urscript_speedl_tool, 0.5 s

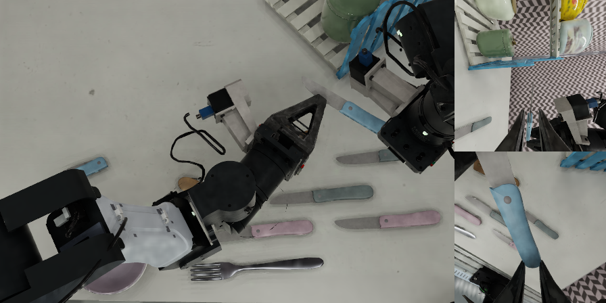R 220 702 254, -2 99 13, 70 -8 71, 19. L 108 698 299, 63 -2 77, 3 -100 -5, 19. Camera 853, -1 95 32, 100 1 0

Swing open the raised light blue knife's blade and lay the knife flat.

speedl(in_tool([0.000, 0.000, 0.001, 0.00, 0.00, 0.00]), a=5) # right
rq_move(255) # right
speedl(in_tool([0.000, -0.001, 0.000, 0.00, 0.00, 0.01]), a=5) # left
rq_move(201) # left
